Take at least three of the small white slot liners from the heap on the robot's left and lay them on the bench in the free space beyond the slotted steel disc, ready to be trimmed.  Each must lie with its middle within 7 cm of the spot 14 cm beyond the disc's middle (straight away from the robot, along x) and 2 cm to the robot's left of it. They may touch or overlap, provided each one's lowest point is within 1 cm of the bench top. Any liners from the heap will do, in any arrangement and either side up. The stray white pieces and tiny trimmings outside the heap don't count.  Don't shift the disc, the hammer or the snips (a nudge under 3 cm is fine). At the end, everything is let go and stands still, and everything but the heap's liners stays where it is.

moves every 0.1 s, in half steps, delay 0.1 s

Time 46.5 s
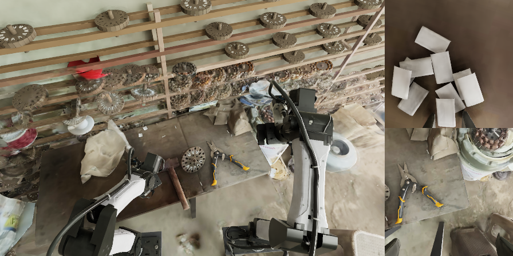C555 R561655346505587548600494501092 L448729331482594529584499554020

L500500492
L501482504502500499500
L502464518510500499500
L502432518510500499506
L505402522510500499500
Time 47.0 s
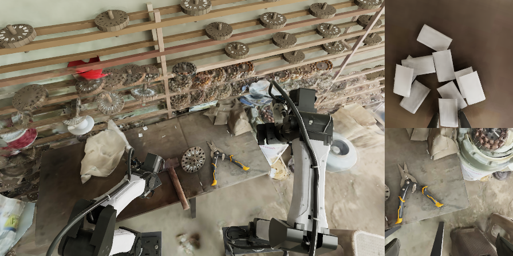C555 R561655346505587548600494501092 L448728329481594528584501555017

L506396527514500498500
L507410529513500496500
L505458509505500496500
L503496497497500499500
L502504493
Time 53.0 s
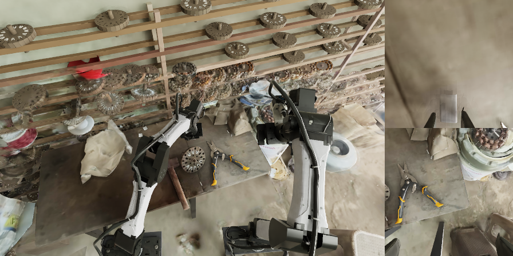C555 R561655346505587548600494501092 L497726390512596525599487503028

L505446515
L497428509503506497500
L489422504505510496500
L461430468500520500500
L438412450503530501500
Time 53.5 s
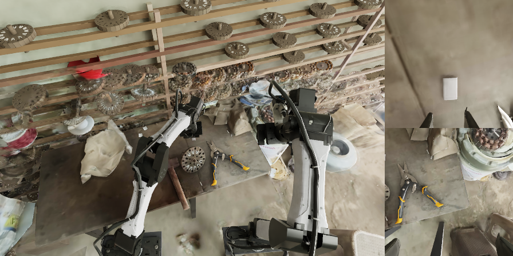C555 R561655346505587548600494501092 L495722385509598518600491501028

L410412425501540504518
L394424409501548504518
L385450391496556508509
L379468381492560509500
L384474383492562509500
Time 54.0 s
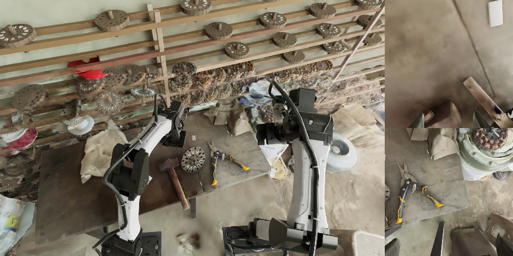C555 R561655346505587548600494501092 L472713364507599508597496476045

L387476386492562509500
L400484401496558508500
L410496413498556507500
L432514437500546506500
L447528458502536506500
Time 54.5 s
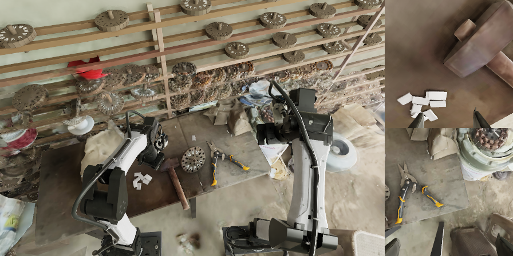C555 R561655346505587548600494501092 L451713341502600497586496448045

L470538484503524503500
L482540497504514501500
L492528507506508500500
L493524504
L493514504
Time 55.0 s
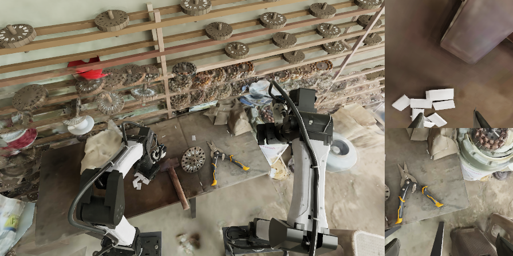C555 R561655346505587548600494501092 L448721338501600497580498440045

L493508504
L494504506
L494504508
L493504504
L496502501
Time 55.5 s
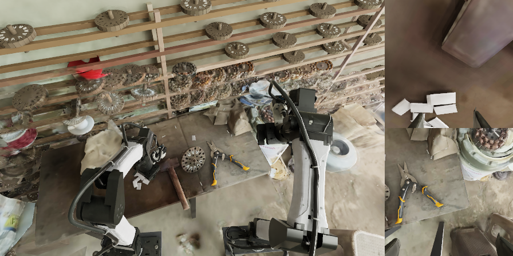C555 R561655346505587548600494501092 L448722339501600498580498440045

hold
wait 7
L498504501
L496510501
L494518500
L493526498
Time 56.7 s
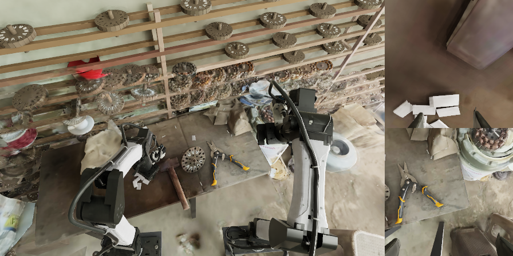C555 R561655346505587548600494501092 L447723339501600499580499440045

L492530494
L492532494
L494524495
L496520495
L497510497
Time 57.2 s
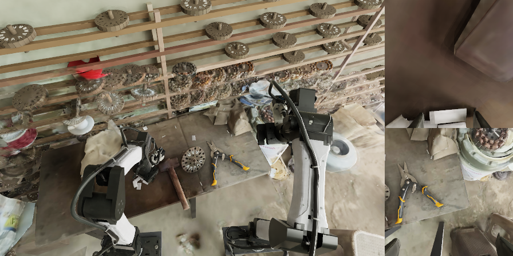C555 R561655346505587548600494501092 L445729339501600499580498440045

L499506498
L499504498500500500479
L499502498500500500479
L496500499499500503489
L494498500
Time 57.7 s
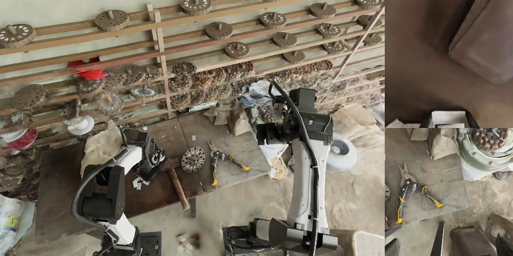C555 R561655346505587548600494501092 L446729339502600498580497440028

L495482512507500502500
L495464525513500502500
L494432523513500502506
L497400524513500502500
L501392529515500500500
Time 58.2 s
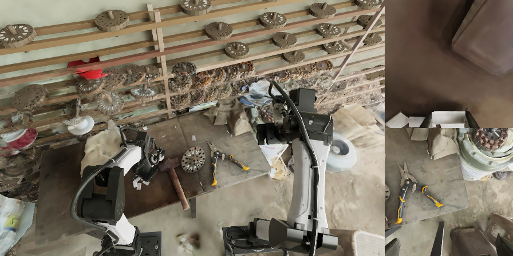C555 R561655346505587548600494501092 L445724338501600498580498440028

L501404531516500499500
L502458512506500500500
L501498496500500500500
L501506496
L500504492
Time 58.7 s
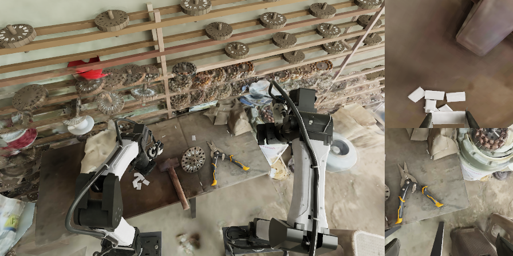C555 R561655346505587548600494501092 L445717339501600500580499440028

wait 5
L510488512501494497500
L520478523501490497500
L544462553507480496500
L565450580510470493500
L591460604512460490500
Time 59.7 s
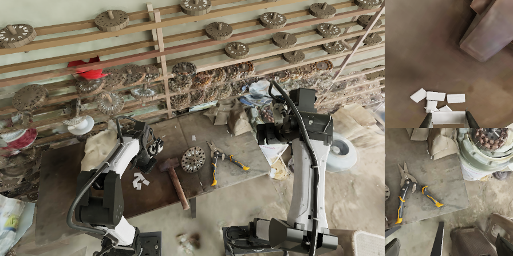C555 R561655346505587548600494501092 L448713346501600502583500445028

L605472614512450486500
L617488619512442484500
L622492621511438482500
L621502619511438480500
L618512616511438480500
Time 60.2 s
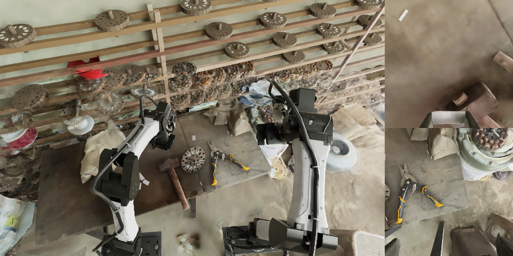C555 R561655346505587548600494501092 L470711371506599513596498471028

L605530601507442483500
L598542593508446485500
L576552571507458487500
L560556551505468490500
L536546527505478494500
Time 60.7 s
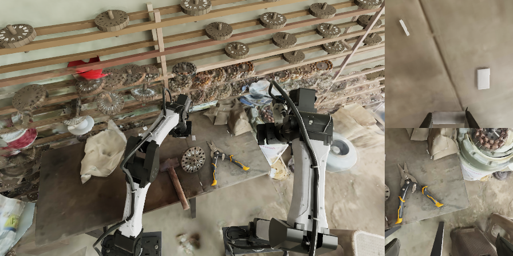C555 R561655346505587548600494501092 L486722388510598519600491498028

L524536516503486497500
L518524505502492499500
L515526495
L508526493
L503522495
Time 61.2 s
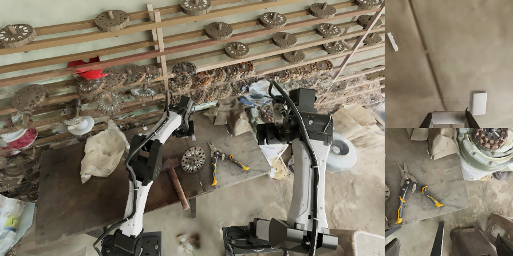C555 R561655346505587548600494501092 L488724391511597523599488503028

L503520495
L505520494
L505518494
L505518496
L505516496
L505516496
L505516496
L505516496
L505516496
L505516496
L505516496
L505516496
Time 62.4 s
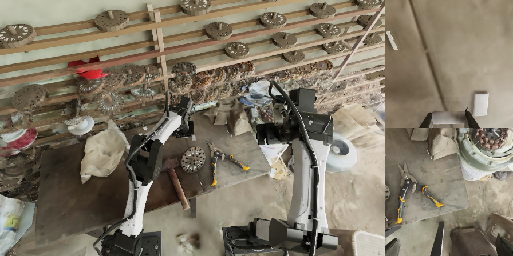C555 R561655346505587548600494501092 L487725391510597523599489504028

L505514496
L506508498
L506504498
L506504498
L506504498
L506504498
L506502498
L506502498
